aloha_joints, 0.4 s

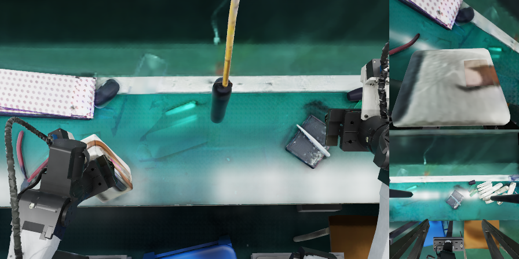R joints -14 76 97 -83 -6 -11, 273 -300 310, 49 -1 -87, -2 -100 0, 93. L joints -12 55 45 -57 1 -36, 212 200 132, 39 -11 -91, 35 -90 25, 79. Camera 60 -12 1054, 26 0 -97, -1 -100 0
[-0.213, 0.959, 0.791, -0.987, 0.023, -0.637, 0.85, -0.236, 1.325, 1.699, -1.445, -0.108, -0.191, 1.00]

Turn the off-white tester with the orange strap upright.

[-0.147, 0.759, 0.640, -0.744, 0.017, -0.255, 0.41, -0.236, 1.325, 1.699, -1.445, -0.108, -0.191, 1.00]
